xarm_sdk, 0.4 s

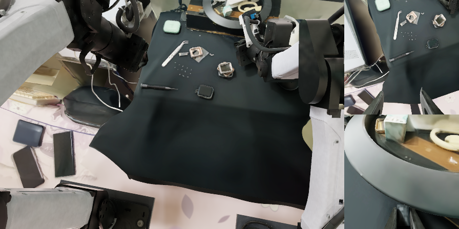R 560 -60 14, 68 46 -58, 55 -84 -2, 16. L 336 185 232, 34 -14 -93, -34 -94 1, 49. Camera 60 6 681, 32 15 -94, 18 -98 -9
right.set_servo_cartesian([559.7, -60.4, 14.1, -177.5, -54.7, 31.1])
right.set_gripper_position(153)
left.set_servo_cartesian([336.4, 184.9, 232.2, 179.2, -21.3, -19.5])
left.set_gripper_position(450)

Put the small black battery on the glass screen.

right.set_servo_cartesian([559.5, -62.0, 47.5, -180.2, -57.3, 33.3])
right.set_gripper_position(133)
left.set_servo_cartesian([336.4, 185.1, 232.2, 179.3, -21.3, -19.6])
left.set_gripper_position(456)
